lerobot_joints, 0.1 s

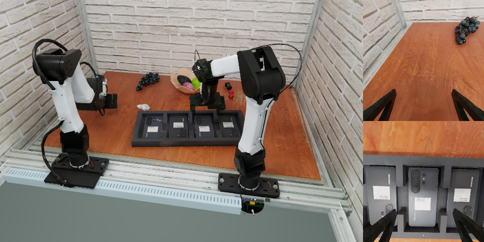R joints 33 91 63 -44 7 20, 298 -129 94, 32 6 -95, 21 -98 0, 92. L joints 4 92 20 43 -9 1, 370 358 61, 85 22 -47, 21 -97 -8, 92. Camera -601 -174 701, 80 13 -59, 16 -99 0
{"right_j1.pos": 33.4, "right_j2.pos": 90.6, "right_j3.pos": 62.8, "right_j4.pos": -44.0, "right_j5.pos": 6.8, "right_j6.pos": 20.0, "right_grip.pos": 100, "left_j1.pos": 4.1, "left_j2.pos": 91.8, "left_j3.pos": 20.1, "left_j4.pos": 43.2, "left_j5.pos": -9.1, "left_j6.pos": 0.6, "left_grip.pos": 100}

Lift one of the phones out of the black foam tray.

{"right_j1.pos": 33.8, "right_j2.pos": 91.2, "right_j3.pos": 64.5, "right_j4.pos": -50.2, "right_j5.pos": 5.9, "right_j6.pos": 22.7, "right_grip.pos": 100, "left_j1.pos": 4.1, "left_j2.pos": 91.8, "left_j3.pos": 20.1, "left_j4.pos": 43.2, "left_j5.pos": -9.1, "left_j6.pos": 0.6, "left_grip.pos": 100}
